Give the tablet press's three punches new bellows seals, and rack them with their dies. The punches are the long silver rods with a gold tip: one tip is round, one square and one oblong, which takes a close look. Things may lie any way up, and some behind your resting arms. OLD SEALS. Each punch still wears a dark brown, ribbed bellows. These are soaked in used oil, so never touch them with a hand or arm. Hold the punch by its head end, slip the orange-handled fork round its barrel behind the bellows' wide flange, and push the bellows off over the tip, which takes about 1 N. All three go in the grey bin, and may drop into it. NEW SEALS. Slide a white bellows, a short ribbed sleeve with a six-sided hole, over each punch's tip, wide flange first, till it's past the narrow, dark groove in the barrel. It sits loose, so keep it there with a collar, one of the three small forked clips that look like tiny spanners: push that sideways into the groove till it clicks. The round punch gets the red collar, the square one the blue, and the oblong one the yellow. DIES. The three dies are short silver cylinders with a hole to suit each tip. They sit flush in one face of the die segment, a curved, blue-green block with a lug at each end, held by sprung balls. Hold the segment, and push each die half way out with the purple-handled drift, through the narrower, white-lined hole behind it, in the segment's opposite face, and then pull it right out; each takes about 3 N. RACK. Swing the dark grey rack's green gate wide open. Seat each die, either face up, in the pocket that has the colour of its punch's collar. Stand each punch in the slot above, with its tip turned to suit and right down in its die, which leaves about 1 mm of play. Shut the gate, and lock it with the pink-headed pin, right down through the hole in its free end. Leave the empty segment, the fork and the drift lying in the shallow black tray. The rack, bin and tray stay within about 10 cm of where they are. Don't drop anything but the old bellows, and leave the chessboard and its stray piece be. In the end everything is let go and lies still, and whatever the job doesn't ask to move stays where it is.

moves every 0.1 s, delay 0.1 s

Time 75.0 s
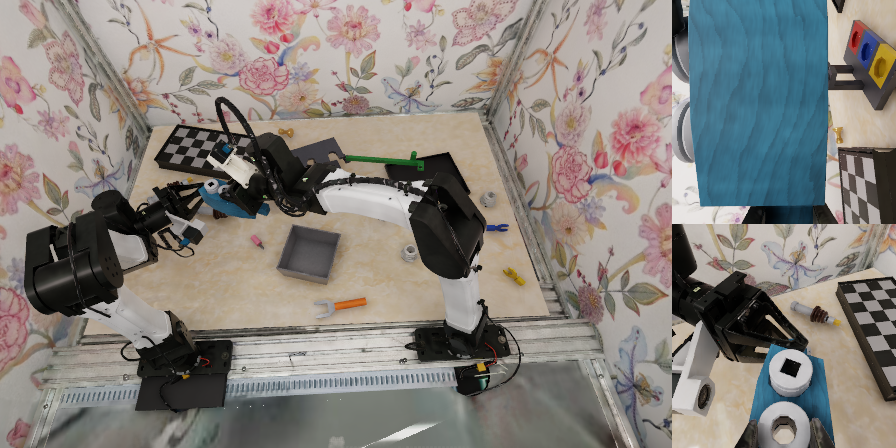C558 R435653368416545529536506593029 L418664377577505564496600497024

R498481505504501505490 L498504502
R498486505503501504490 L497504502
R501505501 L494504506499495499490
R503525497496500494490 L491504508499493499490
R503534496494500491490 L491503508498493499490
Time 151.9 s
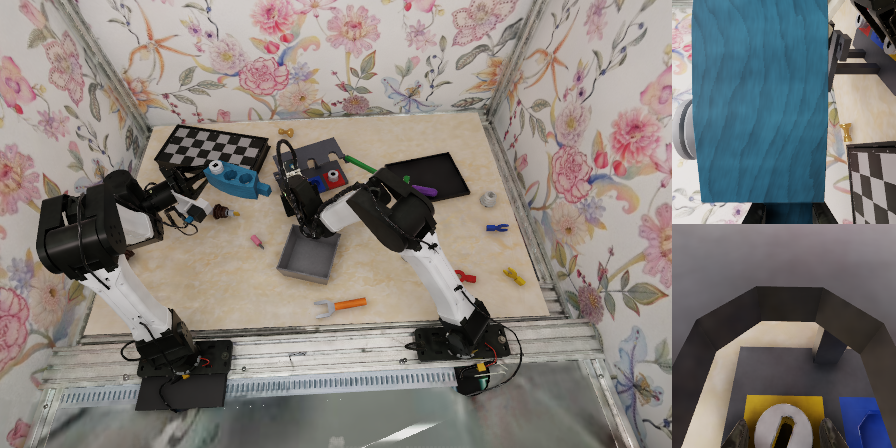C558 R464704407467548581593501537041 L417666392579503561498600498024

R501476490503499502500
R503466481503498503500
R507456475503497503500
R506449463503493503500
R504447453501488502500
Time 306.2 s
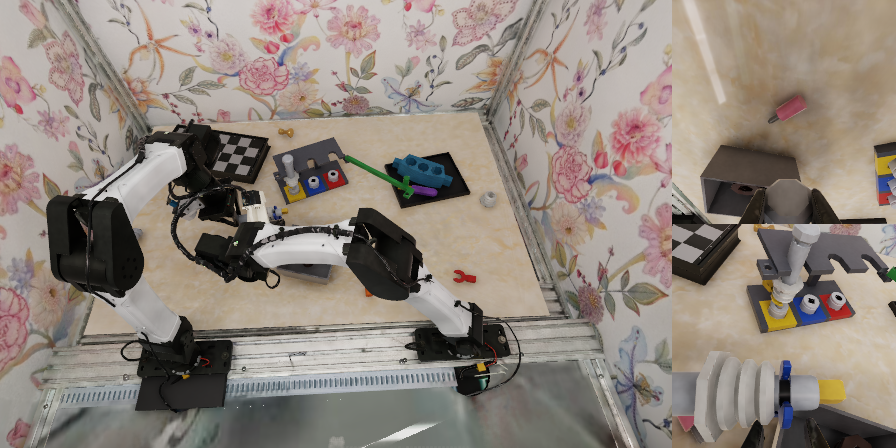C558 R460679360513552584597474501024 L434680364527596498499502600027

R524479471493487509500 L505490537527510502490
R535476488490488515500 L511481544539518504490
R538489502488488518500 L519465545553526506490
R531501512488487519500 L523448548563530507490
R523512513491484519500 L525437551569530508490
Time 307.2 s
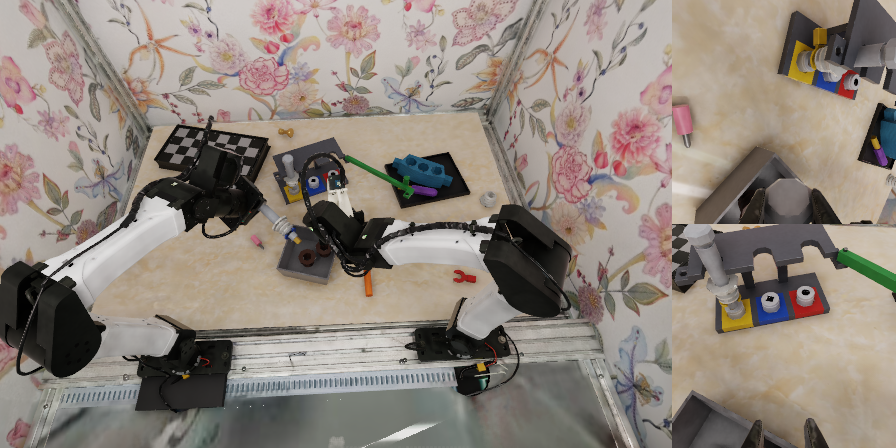C558 R495676367481556581598507518024 L451668369531577556568441544027

R512500512516477510500 L534390547577508509490
R512498513519478507500 L532384543576503506490
R514500513519480502500 L530389539571497505490
R517504512518481499500 L527397535567493504490
R509523517510484494500 L528430533558489509490
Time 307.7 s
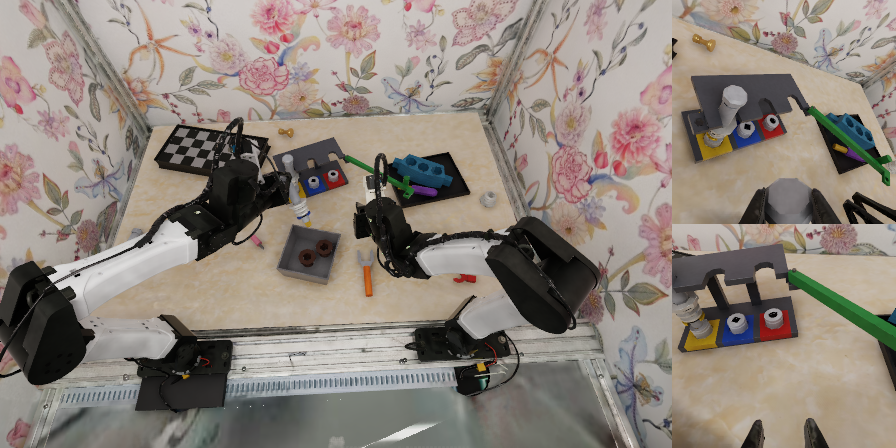C558 R512681377472541587596510527024 L467652377538538584586452483027

R501541522501486491500 L526458529552486513490
R478540522497485492506 L529493527542486516490
R462528522498484496506 L531519525535486517490
R461505514502485501500 L520518533528484511490
R469498503502487502500 L505505542524483503490
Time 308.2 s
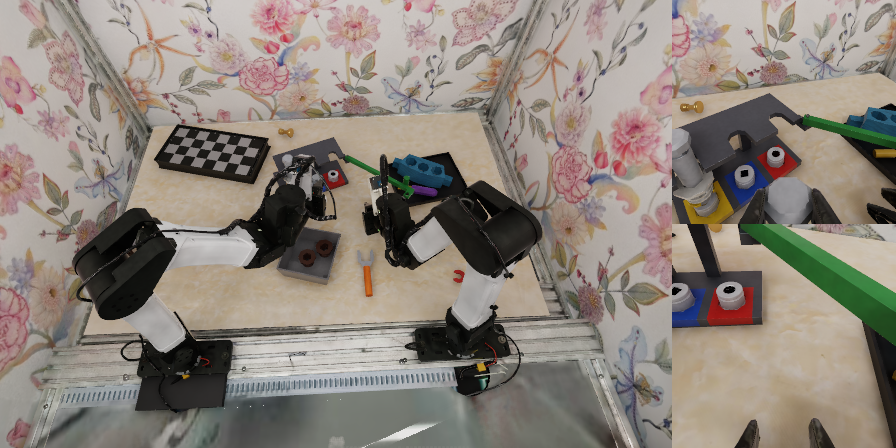C558 R518697388475546585596499528029 L482665384532523592595494468027

R477499492501488502500 L491464550524482489490
R479501489500489501500 L480463550518482487490
R479502489499489501500 L478464536514484486490
R480503489499489501500 L482464524513487486490
R484503490499491501500 L487465515512490485490
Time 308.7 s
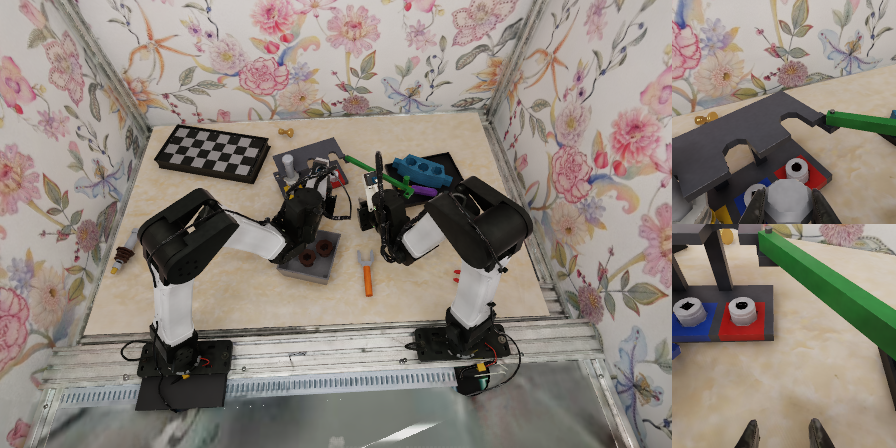C558 R513696390471543585595499533029 L485676395521517596596512477027

R489503493499493501500 L489465513512491485490
R494504494499496500500 L490465513512492485490
R498505496 L490464513512492485490
R501505497 L491465512512493485490
R502504498 L494465509511494486490
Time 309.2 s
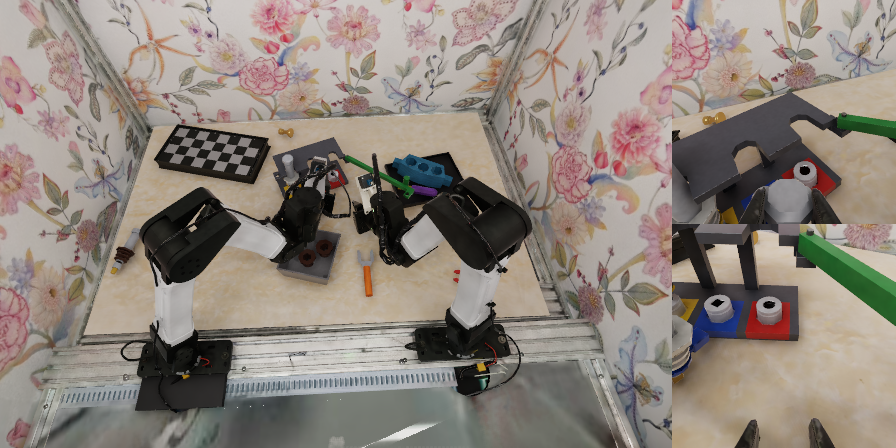C558 R510696389464543583592500539029 L483676397517516597597513481027

R502502499 L498466505511497486490
L502470502509499488490
L503475501508500490490
L503481500506501492490
L503485500505501494490
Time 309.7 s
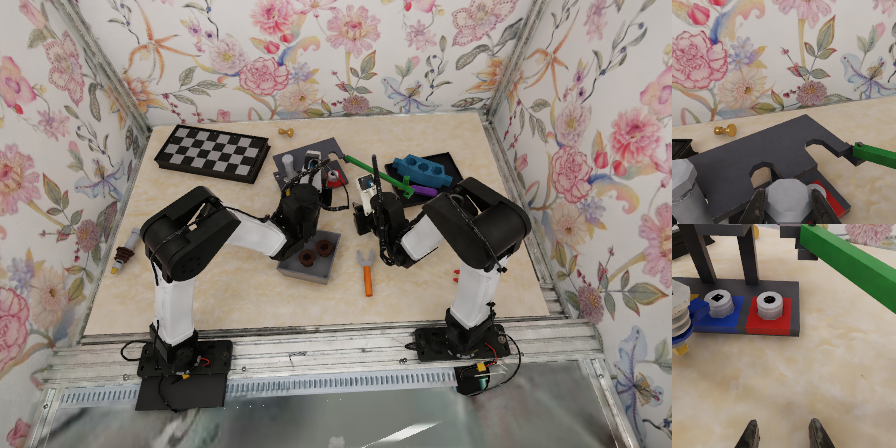C558 R510696388464544582592500540029 L481671399513508599599506486027

L502490499503501496490
L502494499
L502498499
L502499499
hold
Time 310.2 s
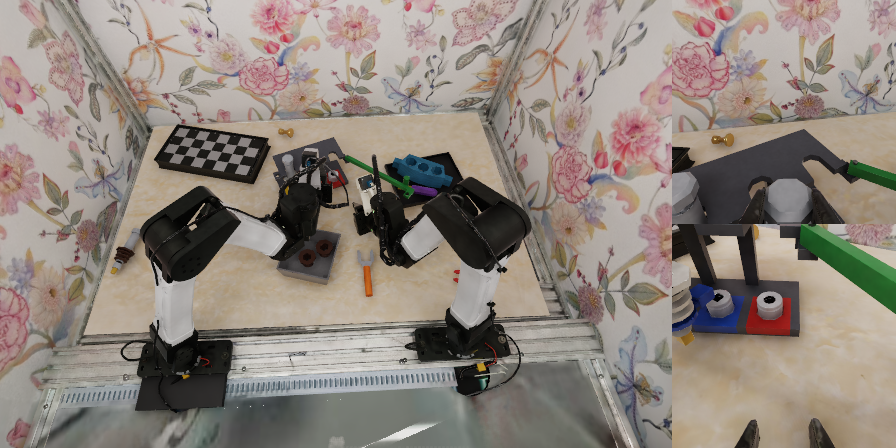C558 R510696388464544582592500540029 L481668399514504599599502486027

hold
L500497501502500500490
L499495503503499499490
L499495504504499499490
L500497505504499500490
L499501506504498501490
L498506507503498502490
L497508507503497502490
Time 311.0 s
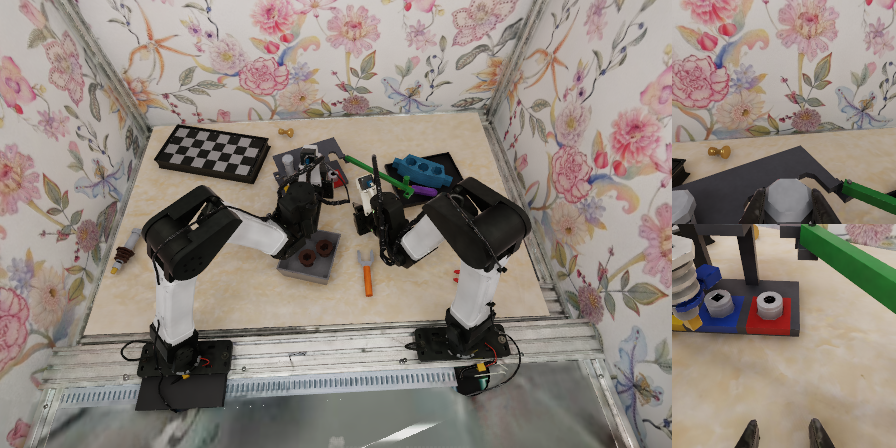C558 R510696388464544582592500540029 L482664399514498599599499486027

L496507507503497502490
L496507508503497502490
L496509508502497503490
L496509506501497503490
L496509504500498503490
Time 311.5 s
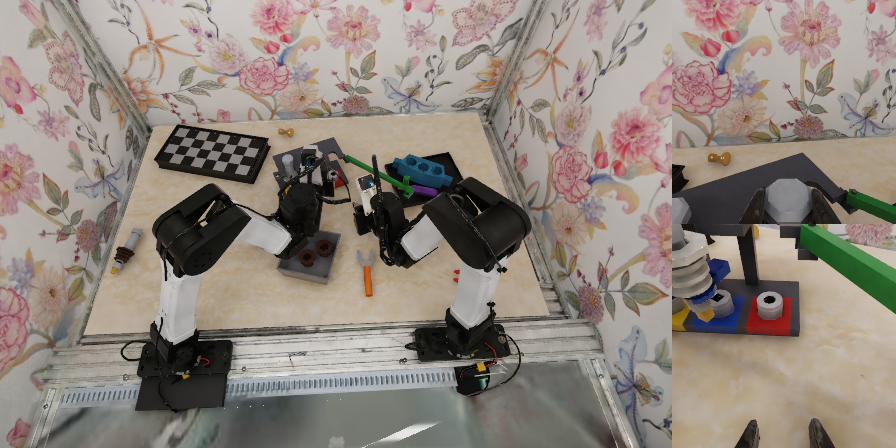C558 R510696388464544582592500540029 L482665401512494599599499488027

L497508503499498503490
L497509503499499503490
L497509503499499504490
L497510503499499504490
L498509502499499503490
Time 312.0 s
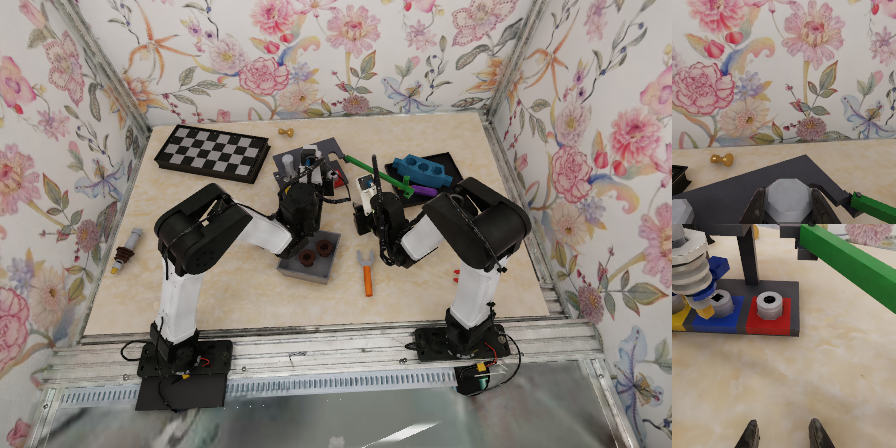C558 R510696388464544582592500540029 L482665402511493599599499489027

L499507501
L500503500
hold
hold
hold
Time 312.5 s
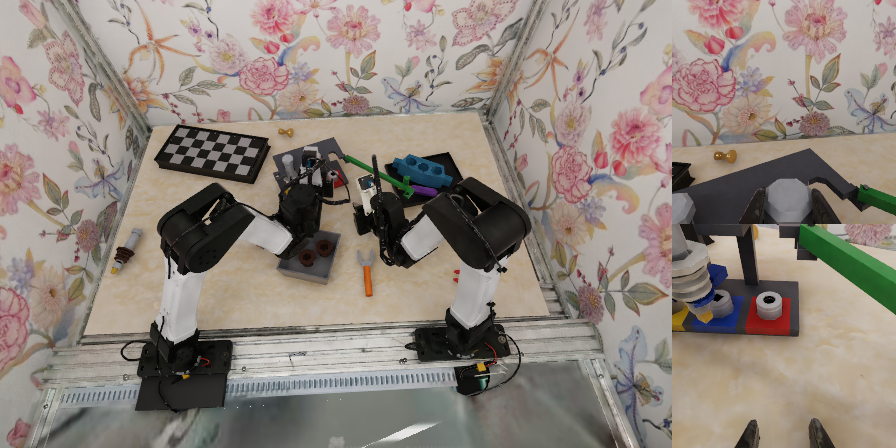C558 R510696388464544583592500539029 L481667402510494599599501490027

L500500500500501500490
L501500500500503500490
L501500501500503500490
L501500500500504500490
L501500500500504500490
L501500499500505500490
L500501499500504500490
L498501499500504500490
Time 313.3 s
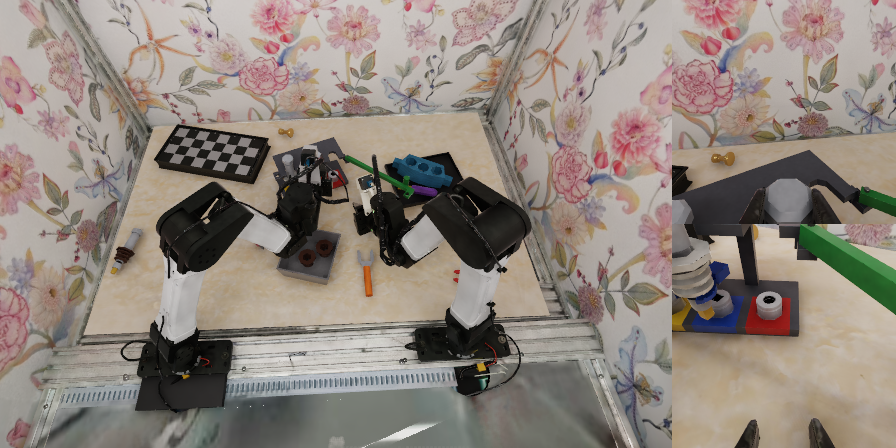C558 R510696388464544583592500539029 L481667403512494599599502488027

L498501498
L499500498
L500499497
L500499497
L500499497
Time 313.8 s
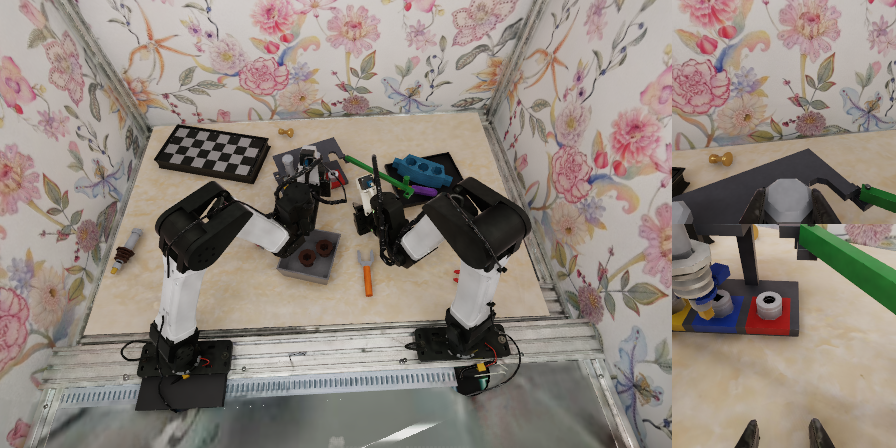C558 R510696388464544583592500539029 L481667404514494599599502486027

L499499498
L500497499
L500496499
L499495500
L499496500
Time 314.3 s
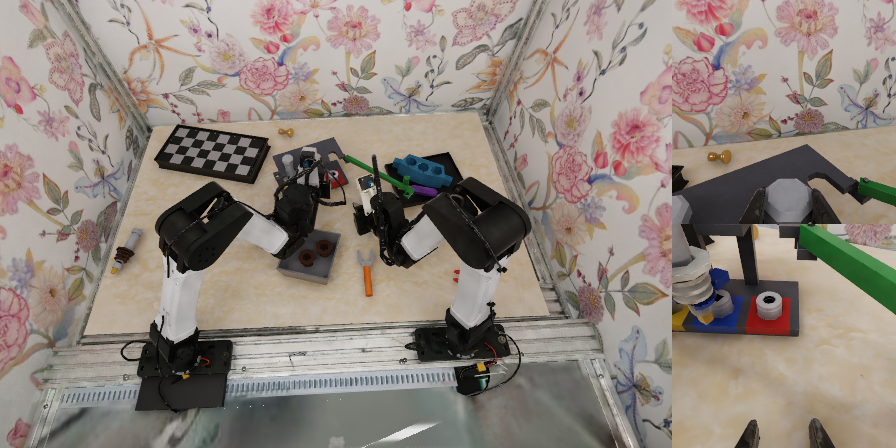C558 R510696388465544583592500539029 L481668403516495599599503484027

L499496500
L499495500
L499496500
L499497500
hold
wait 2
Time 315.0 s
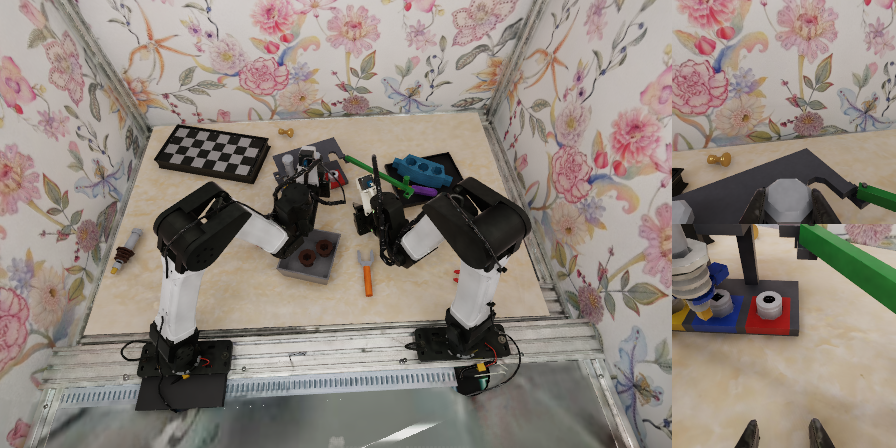C558 R510696388465544583592500539029 L481667403516494599599502485027

L497501506500498499490
L494501512500497499490
L492500518501496499490
L493500521501495499490
L496502520501496499490
L496504519501496499490
L498505514501497499490
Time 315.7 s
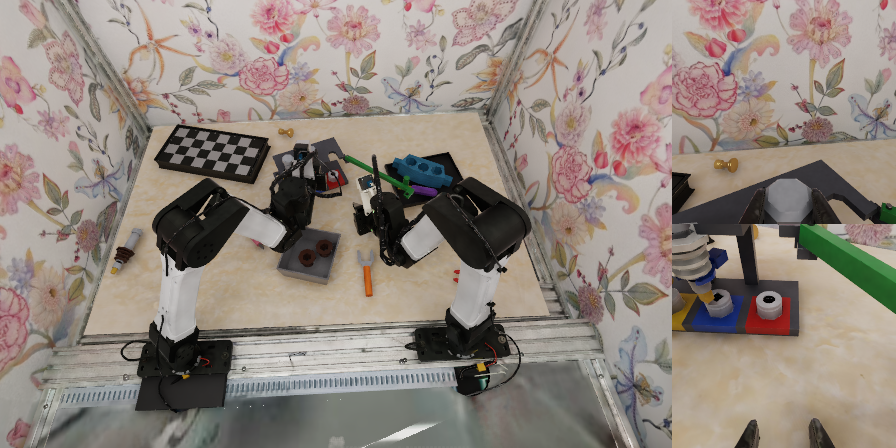C558 R510696388465544583592500539029 L477666408512493599599500488027

L499505510
L500505507
L500505507
L500505507
L500505507
L500504505
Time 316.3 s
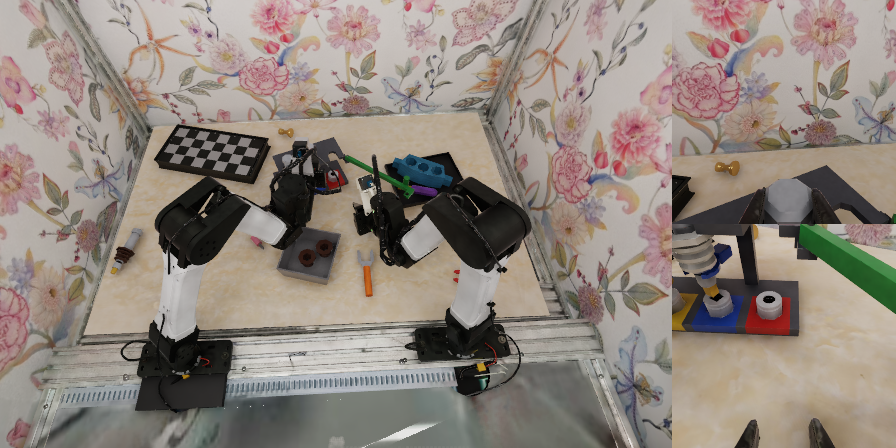C558 R510696388465544583592500539029 L477666410511492599599499489027

L501504501
L502504500
L502504499
L502504499
L502503499
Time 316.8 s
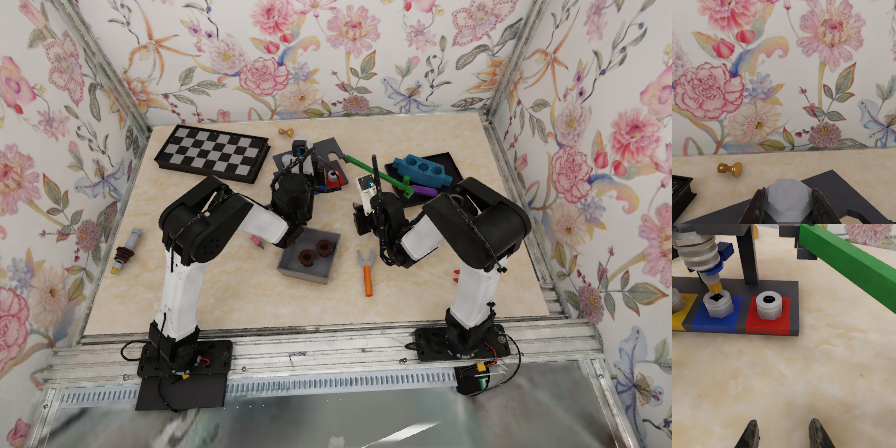C558 R510696388465544583592500539029 L476666411509491599600498491027

L502502499
L502502499
L501502500
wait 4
L501503499
L502504499
L503506499
L502507499499500501490
L502507499
L502506500499500500490
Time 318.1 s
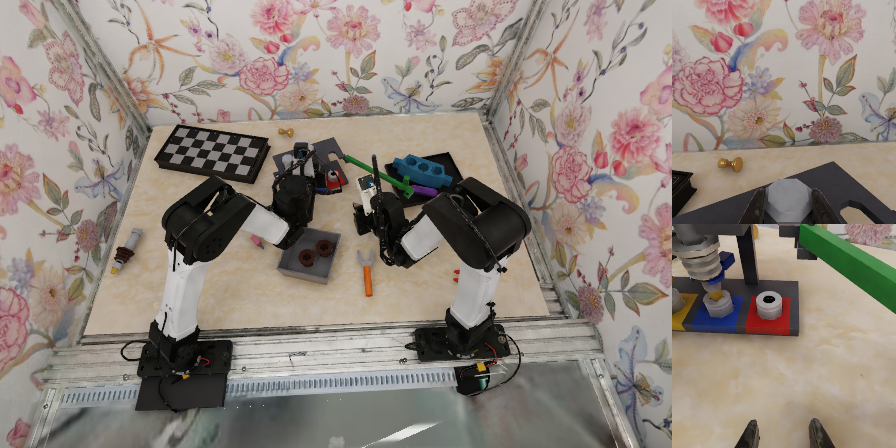C558 R510696388465544583592500539029 L476669411509493599600500491027

L503507500
L503508501499500501490
L502505500
L502502500
hold
